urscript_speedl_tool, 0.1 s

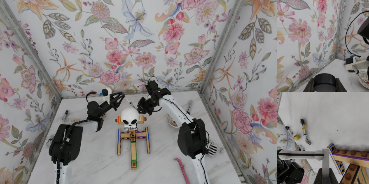R -23 714 526, -65 75 10, 67 63 -39, 9. L -119 645 601, 77 -22 60, 60 -7 -80, 32. Camera 866, -2 72 70, 100 2 0

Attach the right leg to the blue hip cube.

speedl(in_tool([0.000, -0.015, -0.015, 0.05, 0.04, -0.02]), a=5) # right
rq_move(255) # right
speedl(in_tool([-0.002, 0.016, 0.007, -0.06, -0.01, 0.00]), a=5) # left
rq_move(255) # left
